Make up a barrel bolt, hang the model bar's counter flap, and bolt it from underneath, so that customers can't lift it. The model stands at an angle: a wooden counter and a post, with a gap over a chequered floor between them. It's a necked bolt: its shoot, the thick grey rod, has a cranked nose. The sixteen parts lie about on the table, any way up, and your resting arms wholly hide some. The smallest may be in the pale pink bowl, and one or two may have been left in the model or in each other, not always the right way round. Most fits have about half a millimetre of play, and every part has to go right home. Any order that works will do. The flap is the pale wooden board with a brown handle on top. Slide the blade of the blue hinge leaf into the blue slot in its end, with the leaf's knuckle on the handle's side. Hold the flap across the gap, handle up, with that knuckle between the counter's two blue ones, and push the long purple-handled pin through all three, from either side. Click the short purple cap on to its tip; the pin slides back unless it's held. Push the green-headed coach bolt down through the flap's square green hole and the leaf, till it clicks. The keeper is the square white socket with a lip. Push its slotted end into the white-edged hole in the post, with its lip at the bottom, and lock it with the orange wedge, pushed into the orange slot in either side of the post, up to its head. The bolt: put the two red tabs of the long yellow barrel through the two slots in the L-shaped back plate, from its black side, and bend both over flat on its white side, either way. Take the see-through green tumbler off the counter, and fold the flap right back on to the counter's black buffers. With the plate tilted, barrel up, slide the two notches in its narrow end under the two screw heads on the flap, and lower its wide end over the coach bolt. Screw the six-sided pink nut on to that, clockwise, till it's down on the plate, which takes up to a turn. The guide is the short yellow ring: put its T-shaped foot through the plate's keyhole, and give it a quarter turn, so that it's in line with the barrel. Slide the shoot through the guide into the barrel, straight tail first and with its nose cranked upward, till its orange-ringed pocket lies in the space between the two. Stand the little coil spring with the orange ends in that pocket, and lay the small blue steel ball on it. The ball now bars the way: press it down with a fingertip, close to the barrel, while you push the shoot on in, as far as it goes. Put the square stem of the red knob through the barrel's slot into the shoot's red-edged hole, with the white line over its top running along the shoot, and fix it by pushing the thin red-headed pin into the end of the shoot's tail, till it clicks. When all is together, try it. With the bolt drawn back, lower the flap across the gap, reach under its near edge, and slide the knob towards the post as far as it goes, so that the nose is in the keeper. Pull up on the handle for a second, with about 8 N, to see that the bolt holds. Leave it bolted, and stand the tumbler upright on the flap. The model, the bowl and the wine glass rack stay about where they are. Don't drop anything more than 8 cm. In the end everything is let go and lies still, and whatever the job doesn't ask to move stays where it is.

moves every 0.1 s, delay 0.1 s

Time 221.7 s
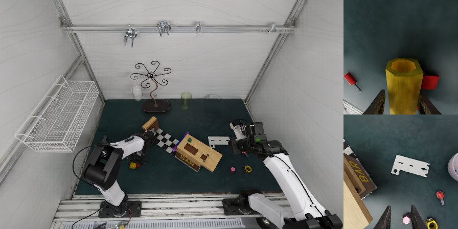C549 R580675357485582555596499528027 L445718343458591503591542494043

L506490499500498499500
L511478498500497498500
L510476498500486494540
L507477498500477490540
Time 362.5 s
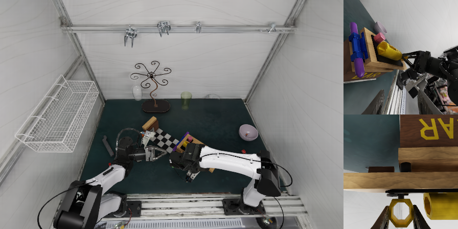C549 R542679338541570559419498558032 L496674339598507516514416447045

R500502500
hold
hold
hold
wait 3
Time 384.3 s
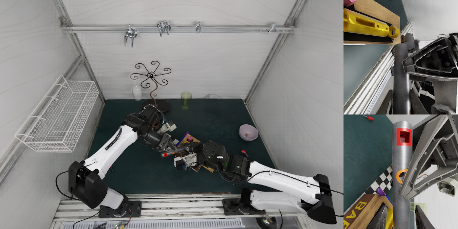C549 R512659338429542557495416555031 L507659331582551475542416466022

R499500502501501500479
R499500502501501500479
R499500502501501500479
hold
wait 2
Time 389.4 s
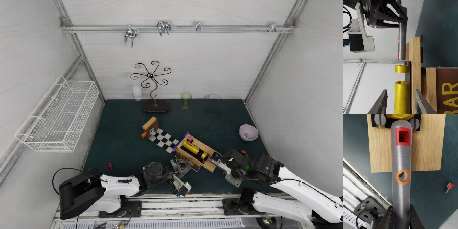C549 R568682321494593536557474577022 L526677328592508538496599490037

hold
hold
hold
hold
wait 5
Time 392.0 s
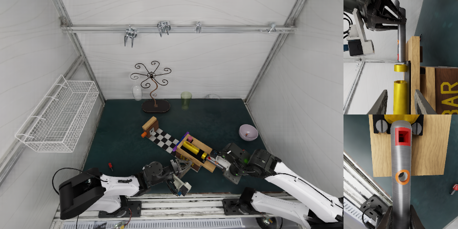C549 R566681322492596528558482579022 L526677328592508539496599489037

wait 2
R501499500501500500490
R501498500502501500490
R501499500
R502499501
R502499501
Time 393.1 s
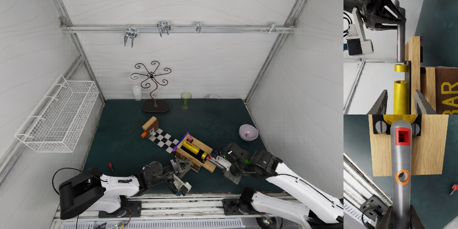C549 R567681322492595529559481579022 L526677328592508539496599489037

hold
hold
hold
R499501499
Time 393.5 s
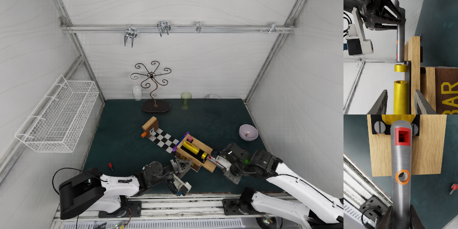C549 R567681322492595530559480578022 L526677328592508539496599489037

R499501498
R499501498
hold
hold
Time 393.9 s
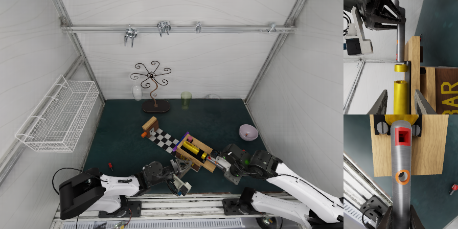C549 R566681322492595530559480579022 L526677328592508539496599489037

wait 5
R500500501
R499500502
hold
hold
R498499502
R496499503
R495499504
R494498505
R493497506
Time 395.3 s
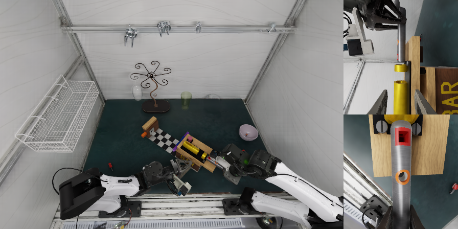C549 R566681322493596529559480579022 L526677328592508539496599489037

R492497506502499503490
R493497505502499502490
R495497503
R496497503
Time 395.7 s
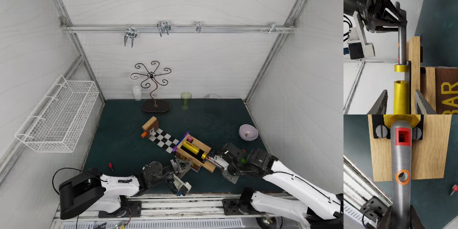C549 R565681323494596529558480579022 L526677328592508539496599489037

R496497503
R496497503
R496497503
R496498503
R496498503
R496498503
R496498503
R496498503
R496498503
R496498502
R499499501
R501500499501500501490
R503500498
R504499497
R505499496501501502490
R507501494
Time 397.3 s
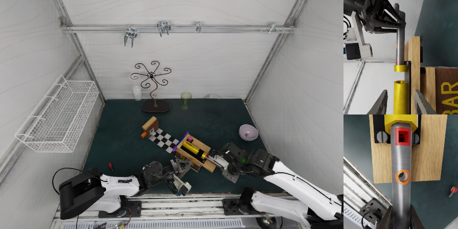C549 R564681324492595531558480579022 L526677328592508539496599489037

R507501494
R506502495
R505503496
R505504496
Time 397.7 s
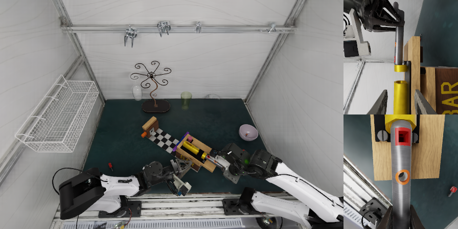C549 R565680323490594532558480579022 L526677328592508539496599489037

R505505496498501498490
R504505496498501498490
R504505496497501498490
R504505496497501498490
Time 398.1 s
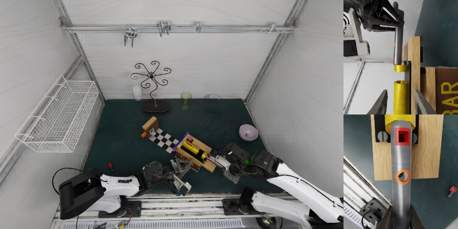C549 R565680323490594532559480578022 L526677328592508539496599489037

R504504496498501498490
R504504496498500498490
R503503497
R503502497
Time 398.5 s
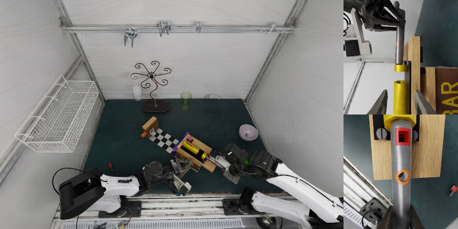C549 R566681323491595531559480578022 L526677328592508539496599489037

R502501498
R502500499
R501500499
hold
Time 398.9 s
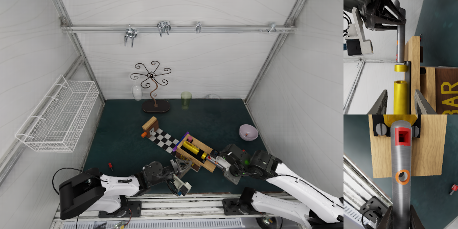C549 R566681322492595530559480578022 L526677328592508539496599489037

hold
hold
R499500500
R498500499
R498500499
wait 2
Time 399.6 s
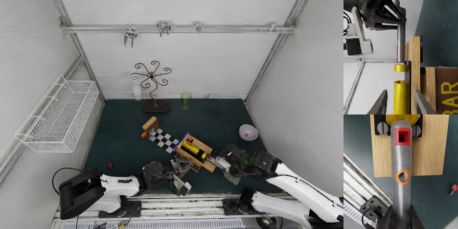C549 R566681322492595530558480579022 L526677328592508539496599489037

hold
hold
hold
hold
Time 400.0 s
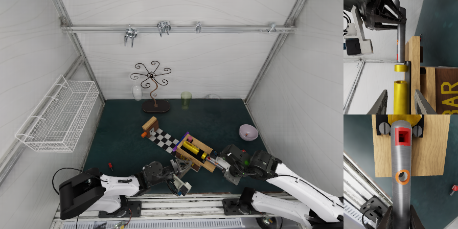C549 R566681322491595530558480579022 L526677328592508539496599489037

hold
hold
hold
hold
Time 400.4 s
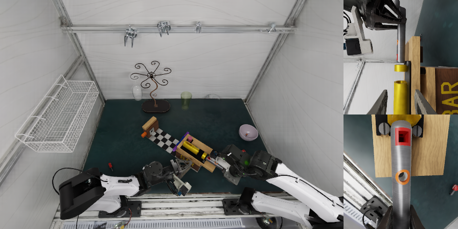C549 R566681322492595530559480579022 L526677328592508539496599489037

R501500501500501500490
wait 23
R499499500
hold
hold
R498499501
R497499502
R496499503
R495498504
R494498505
R493497506
R493496505
R495496504
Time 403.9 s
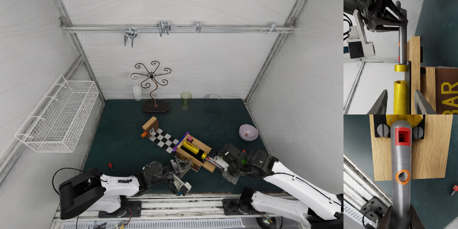C549 R565682322493595529559480579022 L526677328592508539496599489037

R496496503
R496496503
R496496503
R496496503
R496496503
R496496503
R496496503
R496497503
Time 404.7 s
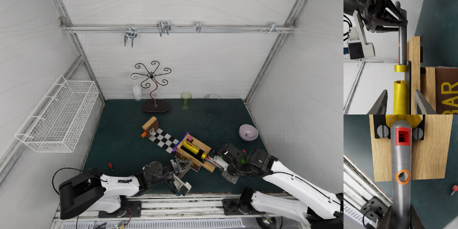C549 R565682323494596529559480579022 L526677328592508539496599489037

R496497503
R496497503
R496498503
R496498503
R496498503
R496498503
R496498503
R496498503
R496498503
R499498501501500501490
R502499499
R503500498
R504499498
R505499497501501501490
R508502494
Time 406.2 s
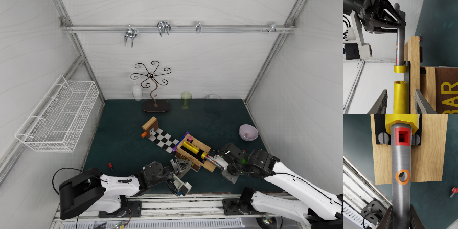C549 R564681323491595531559480578022 L526677328592508539496599489037

R508502494
R508502494
R509502494
R509502494
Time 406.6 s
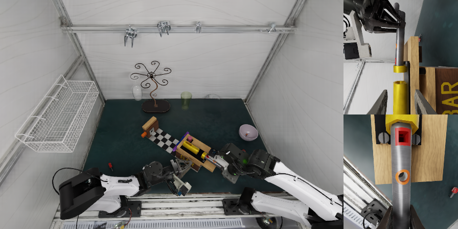C549 R564680323490594531559480578022 L526677328592508539496599489037

R508503494
R506504496498500498490
R505506497497500497490
R505507497497500496490
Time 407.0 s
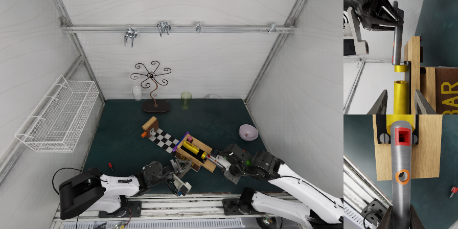C549 R565679323488594533560481577022 L526677328592508539496599489037

R505507497497500496490
R504506496497500496490
R505506496497500497490
R505505496498500497490
R504503496498499498490
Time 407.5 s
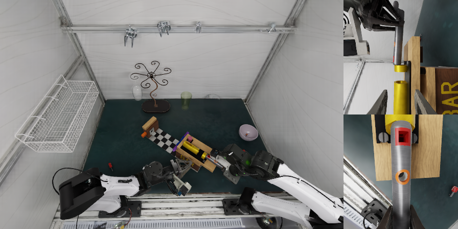C549 R565680323489594532560481577022 L526677328592508539496599489037

R503502497
R503501498
R502501498
R501501498
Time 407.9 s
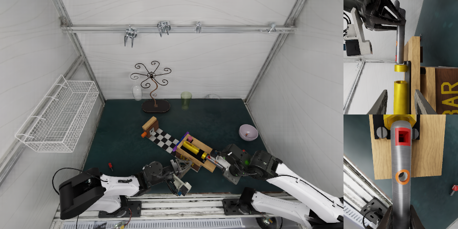C549 R566681322491595531560480577022 L526677328592508539496599489037

hold
hold
hold
hold
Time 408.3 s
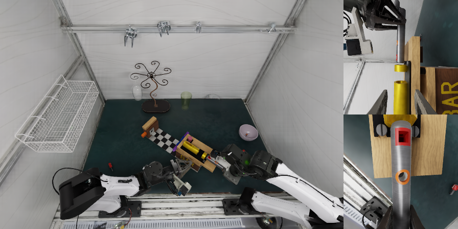C549 R566681322491595530560480578022 L526677328592508539496599489037

hold
hold
hold
R500500501501500499490
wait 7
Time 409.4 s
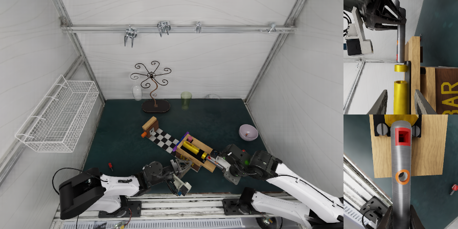C549 R566681322492595531559480578022 L526677328592508539496599489037

hold
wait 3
R500500499
R500501499
hold
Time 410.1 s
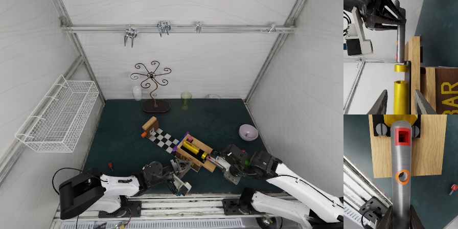C549 R566681322492595531559479578022 L526677328592508539496599489037

hold
hold
hold
hold
hold
hold
hold
hold
hold
R500499500
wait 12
R499498500499499500490
R499498500
R499498500
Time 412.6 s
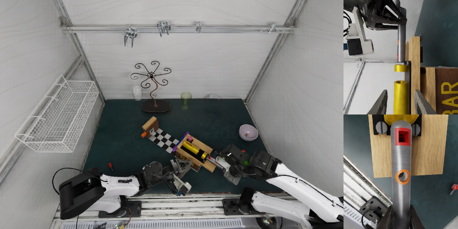C549 R566681322492595531559480578022 L526677328592508539496599489037

R497497501
R495498501
R495499502
R495500502
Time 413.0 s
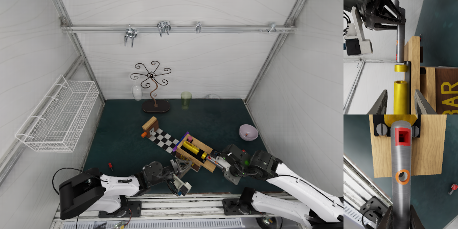C549 R566681322492595531559480578022 L526677328592508539496599489037

R497499502
R498499501
R498499501
R497498501
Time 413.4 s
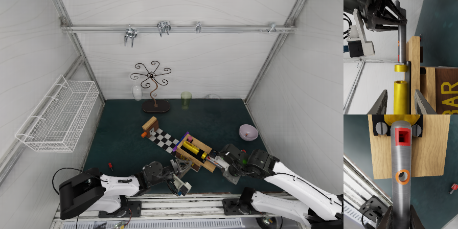C549 R566681322494595530559479578022 L526677328592508539496599489037

R496500502502499504490
R494501503504499506490
R494501502503499505490
R495503501
R496504499499501500490
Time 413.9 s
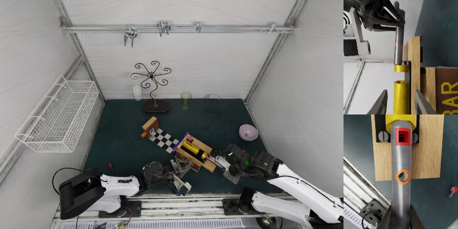C549 R565680323489594533559480578022 L526677328592508539496599489037

R496504499
R496503499499502499490
R496501499499503499490
R497500501499502499490
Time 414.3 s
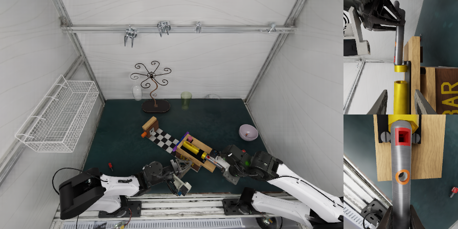C549 R564680322489594532559480578022 L526677328592508539496599489037

R499497503499501499490
R500495505
R500495505499499499490
R500497504
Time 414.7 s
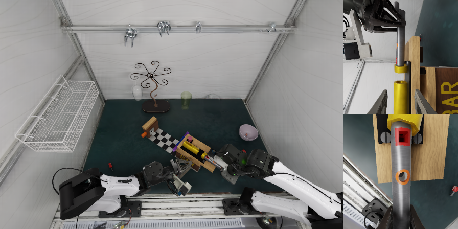C549 R564680323492595530559480578022 L526677328592508539496599489037

R499498504501497501490
R499499504502497502490
R499500504502497502490
R498501504502497503490
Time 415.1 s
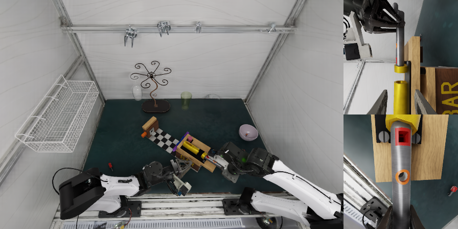C549 R565680323493595529558480579022 L526677328592508539496599489037

R498501504503497504490
R496502503503499504490
R494502502502500503490
R493503502502502503490
